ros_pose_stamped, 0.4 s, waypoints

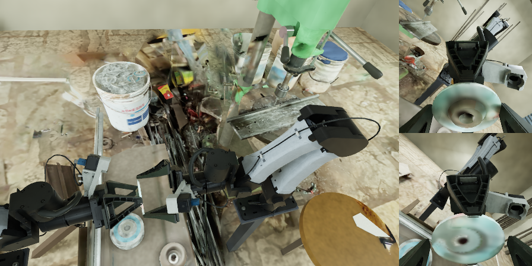R 26 -14 209, 0 100 -2, 70 2 71, 91. L 29 5 210, 3 -100 3, -71 0 70, 79. Camera -229 -3 739, 59 -27 -76, -28 -95 13
right_pose: {position: {x: 0.0257, y: -0.0144, z: 0.2094}, orientation: {x: -0.270, y: -0.660, z: -0.648, w: 0.268}}
right_gripper: {position: 0.0914}
left_pose: {position: {x: 0.0286, y: 0.0051, z: 0.2105}, orientation: {x: 0.648, y: -0.258, z: 0.285, w: 0.657}}
left_gripper: {position: 0.0790}

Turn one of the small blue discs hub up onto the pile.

right_pose: {position: {x: 0.0149, y: -0.0444, z: 0.2047}, orientation: {x: -0.267, y: -0.685, z: -0.625, w: 0.263}}
right_gripper: {position: 0.0922}
left_pose: {position: {x: 0.0267, y: 0.0292, z: 0.1957}, orientation: {x: 0.672, y: -0.332, z: 0.266, w: 0.607}}
left_gripper: {position: 0.0679}
